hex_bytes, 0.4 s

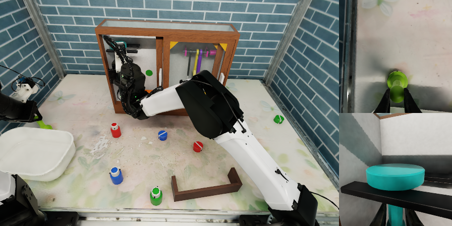R -175 297 615, -31 -24 92, 95 0 32, 26. L -465 448 445, 1 87 49, 100 -1 0, 21. Camera 522, 2 68 74, 100 -3 0

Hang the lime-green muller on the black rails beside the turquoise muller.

7FB7F9809800800800A8195A85561D7F17FB7F7FFF
